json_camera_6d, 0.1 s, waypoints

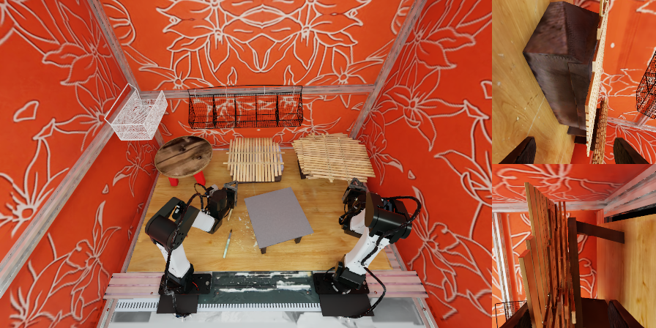R 507 96 947, 29 -68 68, -1 71 71, 62. L -52 117 973, 36 -50 79, 7 -83 -55, 68. Camera 909, -3 -66 -75
{"right": {"position": [0.507, 0.096, 0.947], "rotation": [0.958, 0.211, -0.196, -0.011, 0.707, 0.707], "gripper": 0.062}, "left": {"position": [-0.052, 0.117, 0.973], "rotation": [-0.930, -0.255, 0.266, 0.068, -0.829, -0.555], "gripper": 0.068}}

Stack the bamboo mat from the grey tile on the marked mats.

{"right": {"position": [0.494, 0.112, 0.984], "rotation": [0.962, 0.186, -0.200, -0.014, 0.766, 0.642], "gripper": 0.062}, "left": {"position": [-0.051, 0.116, 0.972], "rotation": [-0.928, -0.257, 0.270, 0.066, -0.826, -0.559], "gripper": 0.068}}
